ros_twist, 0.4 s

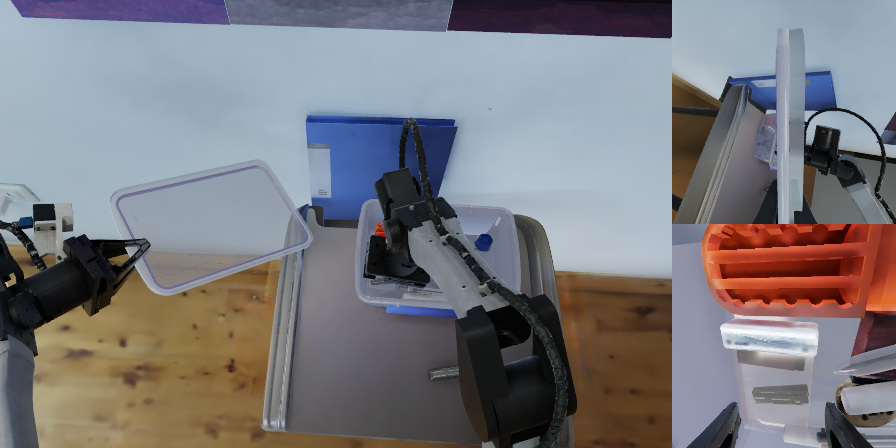R 383 -93 34, 7 15 -99, -12 -98 -16, 57. L 336 251 254, 66 -63 -42, 19 -39 90, 9. Camera 52 -23 919, 43 2 -90, 1 -100 -2

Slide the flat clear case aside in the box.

right_twist: {linear: {x: 0.000, y: 0.001, z: 0.001}, angular: {x: 0.00, y: 0.00, z: 0.00}}
right_gripper: {position: 0.058}
left_twist: {linear: {x: 0.000, y: 0.000, z: 0.000}, angular: {x: 0.00, y: 0.00, z: 0.00}}
left_gripper: {position: 0.000}
